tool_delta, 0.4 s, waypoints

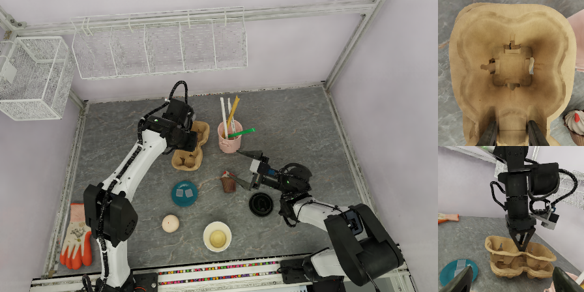R 39 685 267, -93 -10 35, 36 -23 90, 78. L -121 774 383, 22 94 26, 96 -16 -24, 31. Camera 895, -2 90 43, 100 2 0

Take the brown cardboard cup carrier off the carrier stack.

R500500500500500500499 L505555436452515495496
